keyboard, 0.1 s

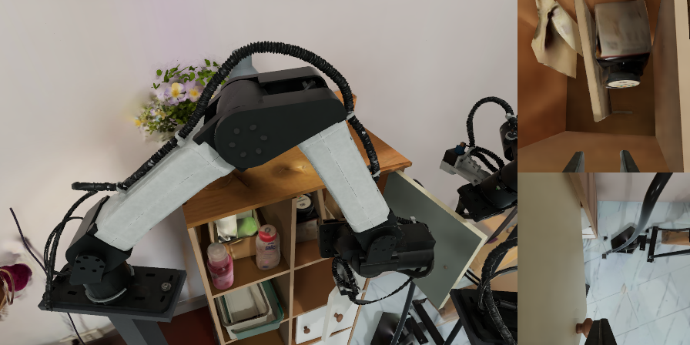R 403 470 447, -14 92 36, 94 1 34, 0. L 136 493 444, -8 53 85, -100 0 -9, 24. Camera 698, -3 60 80, 100 5 0

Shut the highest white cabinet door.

L> a13 r13 s10 k1 e2
